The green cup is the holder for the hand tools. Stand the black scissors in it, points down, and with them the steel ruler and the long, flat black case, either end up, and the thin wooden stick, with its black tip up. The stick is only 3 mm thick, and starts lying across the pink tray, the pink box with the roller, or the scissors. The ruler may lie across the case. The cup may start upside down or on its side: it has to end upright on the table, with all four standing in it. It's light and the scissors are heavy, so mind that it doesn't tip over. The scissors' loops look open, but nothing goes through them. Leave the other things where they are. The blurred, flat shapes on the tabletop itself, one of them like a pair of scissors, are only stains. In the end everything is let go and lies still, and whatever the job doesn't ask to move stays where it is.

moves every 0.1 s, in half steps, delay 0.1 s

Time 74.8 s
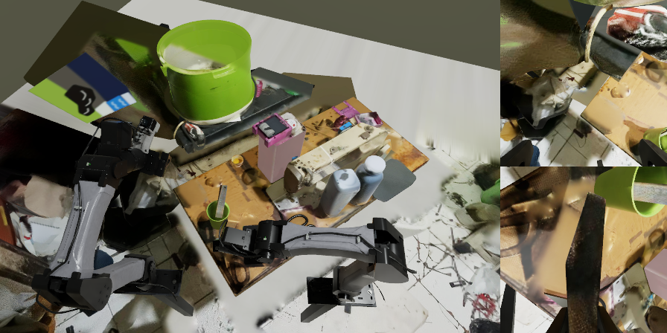C556 R500709327488589544492455589024 L430672377518572567594508467091

R502404542527436442490
R502404542527438442490
R498404544527440442490
R497408546529440442490
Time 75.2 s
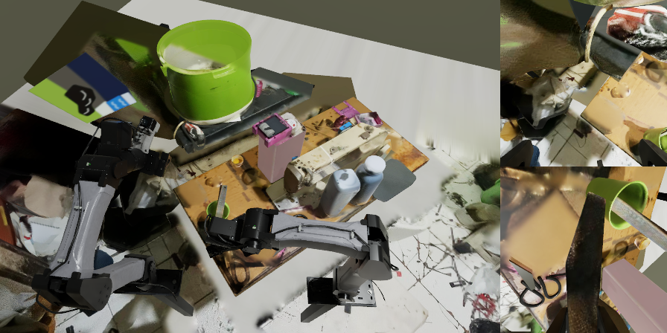C556 R497696331495586551453453575024 L430672377518572567594508467091

R487420549533444442490
R479432551537448442490
R463450554543452442490
R451464555547454439490
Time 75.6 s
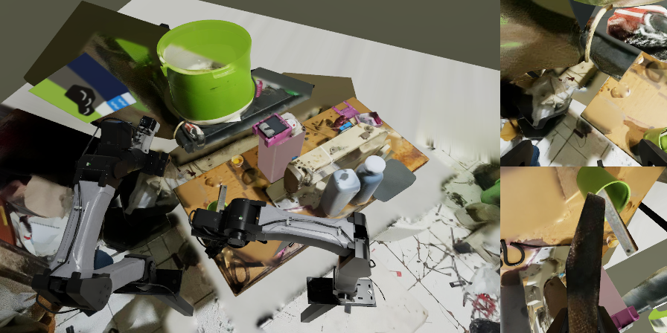C556 R492687337501580561424461552024 L430672377518572567594508467091

R441474553549454439490
R433476550551454441490
R428474546551456443490
R422470546551458449490
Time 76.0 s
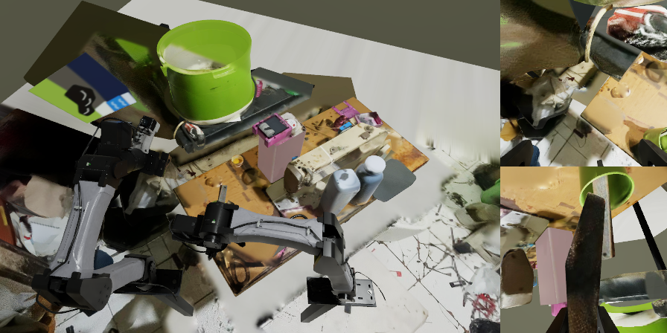C556 R484689344509566575405483527024 L430672377518572567594508467091

R426470542546464459490
R434470536542468466490
R449468529535476478490
R461472520527484486490
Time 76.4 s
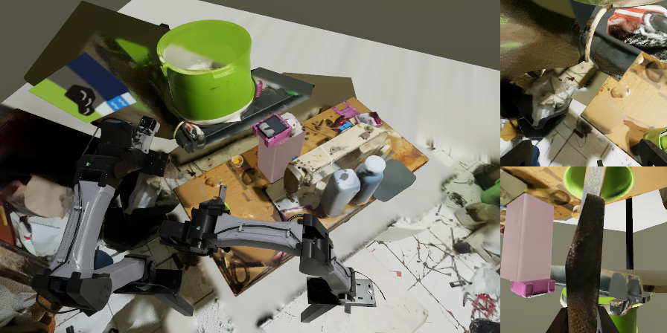C556 R475690349508551586400504507024 L430672377518572567594508467091

R475488513520492493490
R484502507516496499490
R490514505514498499490
R494518504512500499490
